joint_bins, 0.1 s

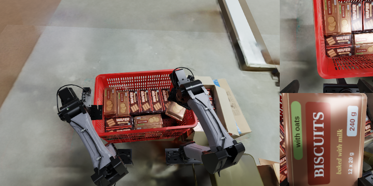R joints 18 73 78 -79 16 43, 245 -164 765, 31 -18 -93, -46 -89 1, 73. L joints 35 61 70 -81 12 32, 181 288 763, 37 0 -93, 2 -100 0, 92. Camera -104 46 1480, 48 0 -88, -1 -100 0

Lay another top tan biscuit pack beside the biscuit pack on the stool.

118 123 126 125 126 121 188 128 128 128 128 128 128 255
